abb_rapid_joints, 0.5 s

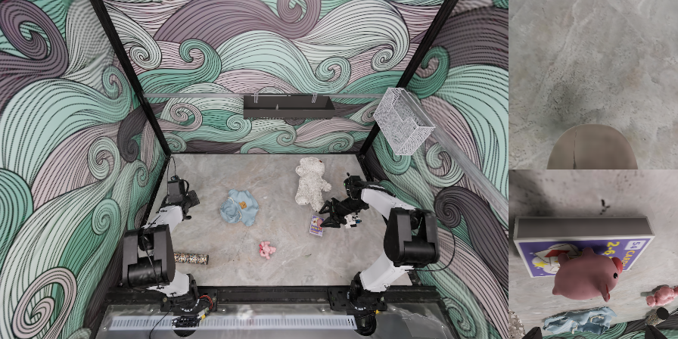R joints -4 97 62 -59 -35 98, 282 -224 77, -1 57 -82, -98 18 13, 65. L joints 10 87 44 -4 0 -15, 388 367 79, 67 12 -73, 35 -92 17, 51. Camera -120 74 881, 64 -1 -76, -1 -100 0
T_ROB_R: MoveAbsJ [-3.9,97.5,62.4,-58.5,-34.9,97.9], vmax, fine, tool0;
T_ROB_R: g_MoveTo 65.4;
T_ROB_L: MoveAbsJ [9.7,86.9,44.3,-4.2,-0.3,-15.0], vmax, fine, tool0;
T_ROB_L: g_MoveTo 51.0;

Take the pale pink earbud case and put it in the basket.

T_ROB_R: MoveAbsJ [-1.5,96.0,67.0,-59.4,-35.4,90.3], vmax, fine, tool0;
T_ROB_L: MoveAbsJ [2.1,80.0,43.8,-5.0,5.7,-15.0], vmax, fine, tool0;
T_ROB_L: g_MoveTo 46.3;
